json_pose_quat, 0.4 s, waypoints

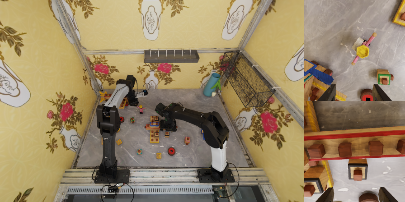R 268 -38 78, -1 2 -100, -7 -100 -2, 56. L 469 196 149, 22 -14 -97, -93 -31 -17, 47. Camera -141 58 882, 65 1 -76, 0 -100 -2
{"right": {"position": [0.268, -0.038, 0.078], "rotation": [0.010, -0.999, 0.035, 0.005], "gripper": 0.056}, "left": {"position": [0.469, 0.196, 0.149], "rotation": [0.011, -0.799, 0.586, -0.132], "gripper": 0.047}}

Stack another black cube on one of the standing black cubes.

{"right": {"position": [0.266, -0.041, 0.072], "rotation": [-0.003, -0.999, 0.032, 0.004]}, "left": {"position": [0.468, 0.195, 0.148], "rotation": [0.010, -0.800, 0.586, -0.126]}}
